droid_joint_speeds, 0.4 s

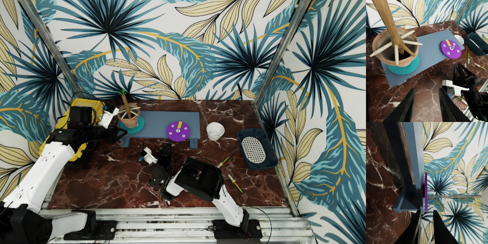R joints 64 126 53 84 81 -100, 327 -11 134, 96 -28 1, -1 -2 100, 24. L joints -6 72 68 -41 28 9, 338 193 249, 56 -53 -64, -52 -82 23, 41. Camera -115 -56 882, 62 -2 -78, -1 -100 2

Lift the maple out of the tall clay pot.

[0.01, 0.01, -0.01, 0.07, 0.00, -0.04, 0.74, 0.46, 0.54, 0.44, -0.19, 0.84, 0.82, 0.56]
